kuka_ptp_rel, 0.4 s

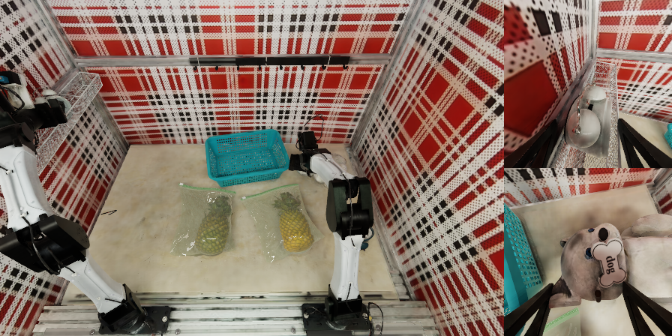R joints 6 123 98 -31 13 14, 541 -289 93, 55 -17 -82, -23 -97 4, 94. L joints 33 108 128 -37 17 5, 480 554 446, 93 25 -29, 26 -97 0, 86. Camera -110 -48 869, 64 -1 -77, -1 -100 0

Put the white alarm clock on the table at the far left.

R: PTP_REL {A1 0.56, A2 2.23, A3 2.70, A4 -2.13, A5 5.56, A6 1.01}
R: GRIP(94.3)
L: PTP_REL {A1 -0.01, A2 0.02, A3 0.09, A4 -0.03, A5 0.05, A6 0.01}
L: GRIP(85.6)
